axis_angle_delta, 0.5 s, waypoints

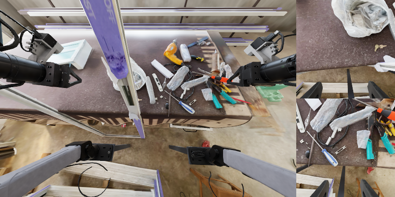R 281 -333 292, 42 3 -91, 4 -100 -1, 50. L 262 320 308, 49 -5 -87, -10 -99 0, 69. Camera 57 9 552, 46 2 -89, 3 -100 -1

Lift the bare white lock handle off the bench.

right position: 10.2 15.2 -10.5; rotation: -0.13 0.41 0.90 10.1; gripper: 4.6
left position: -6.6 -11.9 -1.4; rotation: -0.01 -0.79 -0.62 34.1
